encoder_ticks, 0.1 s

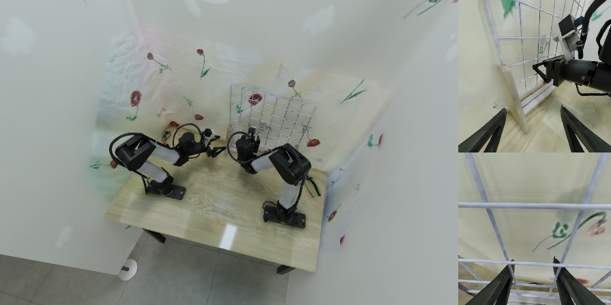R joints 54 98 38 45 60 13, 347 -81 163, 99 -11 -13, -11 -99 -1, 55. L joints -31 74 13 53 23 2, 263 75 161, 58 -80 -12, -81 -59 3, 78. Camera -369 -120 989, 57 13 -81, 23 -97 0
2659,3166,2486,2562,2728,2196,55,1690,2888,2194,2653,2310,2065,78

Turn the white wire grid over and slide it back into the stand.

2661,3188,2476,2588,2731,2196,15,1690,2888,2194,2653,2310,2065,78
